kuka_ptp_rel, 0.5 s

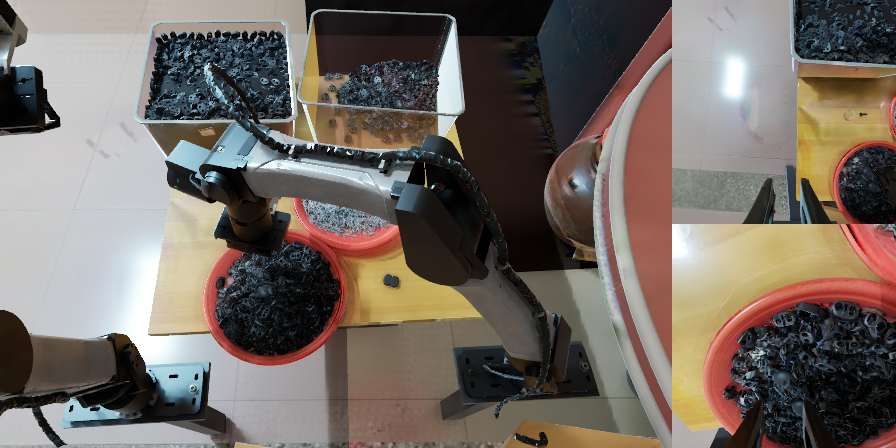R joints 64 132 117 -72 0 80, 203 113 77, 2 5 -100, -28 -96 -5, 28. L joints 14 77 98 -83 7 10, 277 347 314, 48 -1 -88, 2 -100 2, 20. Camera -121 5 714, 50 -3 -87, -6 -100 0

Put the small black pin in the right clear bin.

R: PTP_REL {A1 -8.32, A2 7.59, A3 11.69, A4 -0.09, A5 -3.24, A6 -54.73}
R: GRIP(27.2)
L: GRIP(20.5)
